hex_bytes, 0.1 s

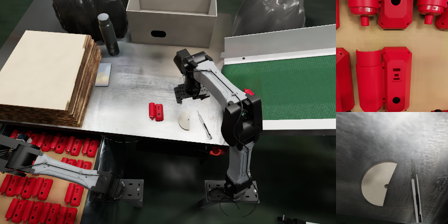R 104 746 457, 7 100 5, 98 -7 19, 88. L -636 946 236, 8 98 16, 99 -6 -11, 75. Camera 889, 1 88 47, 100 -1 0

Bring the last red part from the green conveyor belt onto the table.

7A991379F7D68187B211284590C78B8078017F306D
